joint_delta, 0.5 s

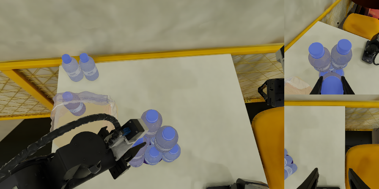R joints -13 77 97 -84 -6 -11, 273 -353 307, 46 0 -89, 0 -100 0, 51. L joints -60 63 70 -41 2 0, 164 17 315, 39 -73 -55, -88 -48 1, 30. Camera 68 14 821, 39 -3 -92, -7 -100 0

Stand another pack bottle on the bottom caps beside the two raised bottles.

R500500500500500500501 L495493506542491499470
